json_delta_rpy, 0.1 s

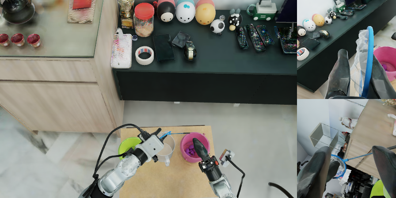R 340 -131 415, 86 40 30, 39 -16 -91, 48. L 367 -9 453, 70 -66 -28, -71 -62 -33, 13. Camera 59 32 1295, 46 -1 -89, -5 -100 -2

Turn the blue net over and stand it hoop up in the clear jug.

{"right": {"position": {"x": -1.3, "y": -0.6, "z": 0.0}, "grip": 0.68}, "left": {"position": {"x": -1.0, "y": -1.3, "z": 1.1}, "rotation": {"roll": 4.0, "pitch": -0.6, "yaw": -0.5}, "grip": 0.11}}
